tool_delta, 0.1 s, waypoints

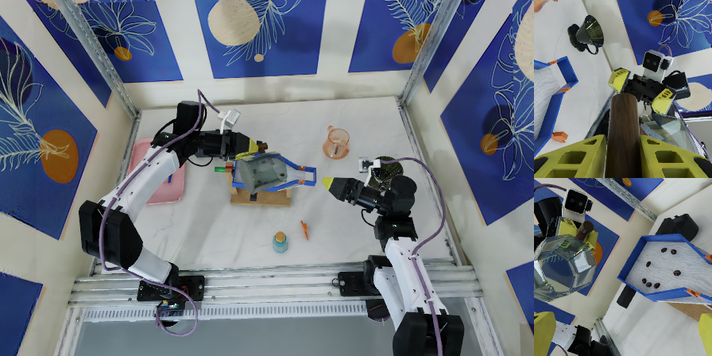R 134 699 407, -86 4 50, 32 82 48, 92. L -68 637 476, 96 27 0, 26 -91 -34, 19. Camera 935, -4 86 52, 100 5 0

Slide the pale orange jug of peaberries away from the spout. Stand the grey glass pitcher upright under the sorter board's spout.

R473429529517523555501 L500501500499499501488
